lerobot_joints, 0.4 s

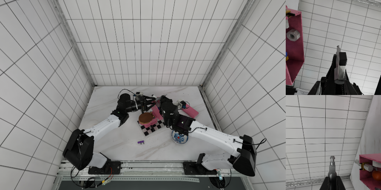R joints 54 77 62 -1 50 100, 334 -67 320, 98 5 -19, -18 -5 -98, 11. L joints -30 82 53 29 43 -102, 312 -7 310, 30 -96 -1, 21 6 97, 34. Camera -119 57 882, 64 1 -76, 0 -100 0
{"right_j1.pos": 53.8, "right_j2.pos": 77.3, "right_j3.pos": 62.2, "right_j4.pos": -1.4, "right_j5.pos": 50.2, "right_j6.pos": 100.0, "right_grip.pos": 12, "left_j1.pos": -29.9, "left_j2.pos": 82.0, "left_j3.pos": 52.5, "left_j4.pos": 29.2, "left_j5.pos": 42.6, "left_j6.pos": -102.3, "left_grip.pos": 36}

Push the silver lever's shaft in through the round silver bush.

{"right_j1.pos": 53.8, "right_j2.pos": 77.3, "right_j3.pos": 62.2, "right_j4.pos": -1.4, "right_j5.pos": 50.2, "right_j6.pos": 100.0, "right_grip.pos": 0, "left_j1.pos": -31.7, "left_j2.pos": 84.2, "left_j3.pos": 56.6, "left_j4.pos": 27.9, "left_j5.pos": 40.2, "left_j6.pos": -102.3, "left_grip.pos": 36}
